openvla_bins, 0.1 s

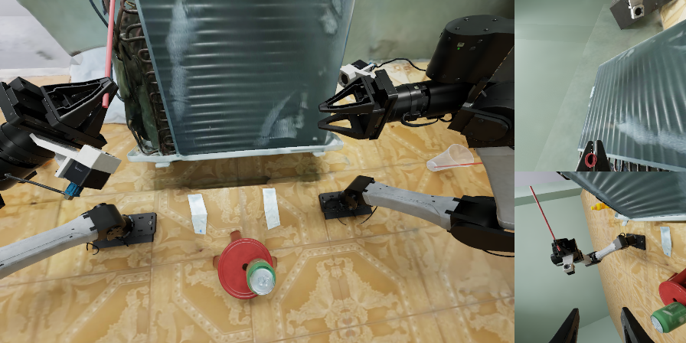R 123 -99 341, -97 12 21, 24 47 85, 41. L -209 -117 264, 77 -63 7, 10 22 97, 4. Camera 696, 7 -33 -94

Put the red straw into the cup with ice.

128 128 128 128 128 128 114 118 122 127 128 131 116 0
